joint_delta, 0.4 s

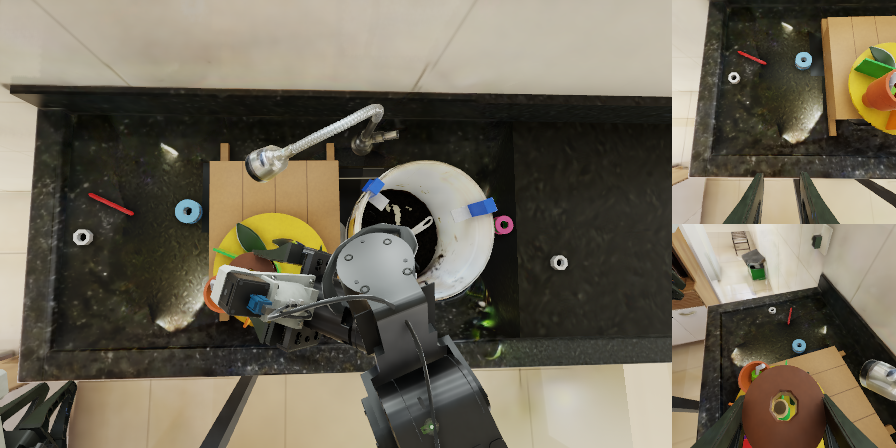R joints 21 110 99 -33 -43 -34, 428 60 304, 24 82 -51, 96 -27 1, 57. L joints 22 68 62 -51 12 19, 288 310 261, 57 1 -82, 0 -100 -1, 30. Camera 459 -10 692, 8 -7 -99, -1 -100 6

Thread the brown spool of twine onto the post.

R502503460529502499459 L500500500500500500499
